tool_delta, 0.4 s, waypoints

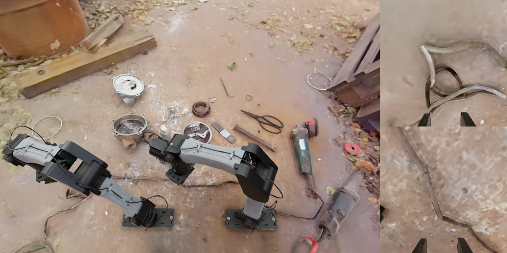R -20 807 288, 5 100 -2, 60 -1 80, 32. L -483 802 284, 5 100 -1, 92 -4 39, 30. Camera 908, 1 84 55, 100 -1 0

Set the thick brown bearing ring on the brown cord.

R471555476502505536503 L488562433513515519499
